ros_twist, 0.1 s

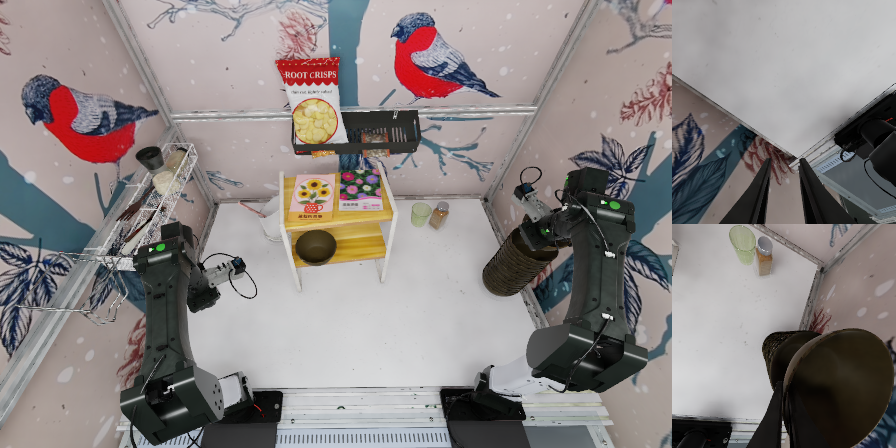R 327 -424 309, 49 -10 -87, 28 -92 26, 4. L 208 382 221, 13 7 -99, -80 -58 -15, 29. Camera -119 51 897, 64 1 -77, -1 -100 -2

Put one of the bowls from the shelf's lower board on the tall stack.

right_twist: {linear: {x: 0.015, y: -0.006, z: -0.074}, angular: {x: 0.10, y: 0.21, z: 0.00}}
right_gripper: {position: 0.000}
left_twist: {linear: {x: 0.000, y: 0.000, z: 0.000}, angular: {x: 0.00, y: 0.00, z: 0.00}}
left_gripper: {position: 0.029}
